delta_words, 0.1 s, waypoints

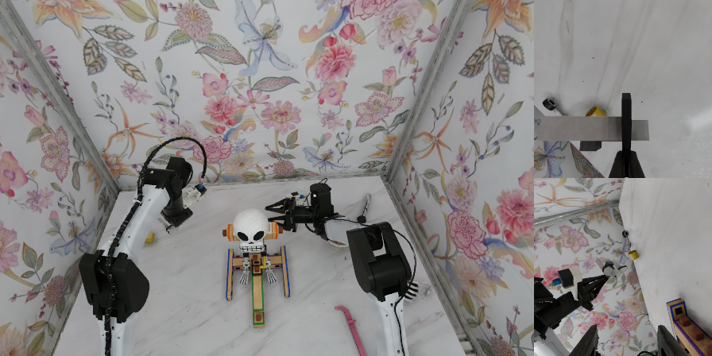R -8 752 559, -97 19 17, 14 95 -28, 46. L -306 713 518, -23 94 24, 71 33 -62, 6. Camera 866, -2 72 70, 100 2 0

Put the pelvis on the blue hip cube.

R left 9 down 2 away 2 tipnear 4 tipleft 1 open 1 L right 53 down 6 away 26 tipaway 6 ccw 7 tipright 12 close 6
